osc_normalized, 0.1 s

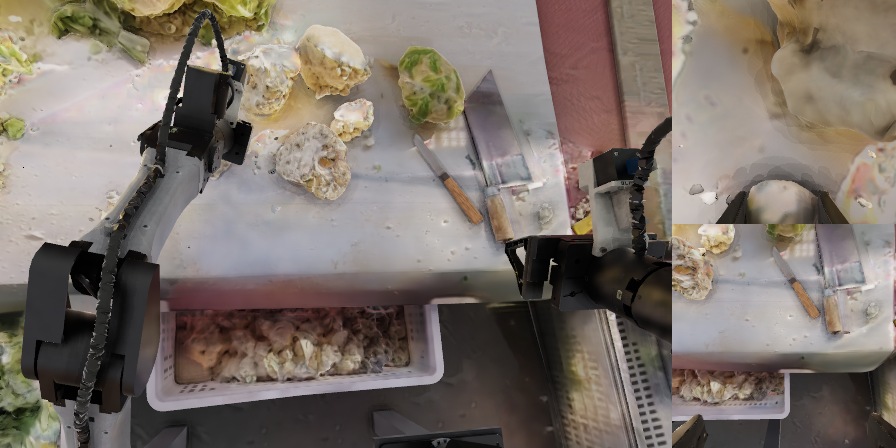R 280 -274 315, 45 1 -89, 1 -100 -1, 93. L 549 93 23, 52 -19 -84, -34 -94 0, 40. Camera 201 39 771, 23 -16 -96, -5 -99 15

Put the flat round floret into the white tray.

[0.000, 0.000, 0.000, 0.000, 0.000, 0.000, -1.00, 0.000, 0.000, 0.000, 0.000, 0.000, 0.000, 0.25]
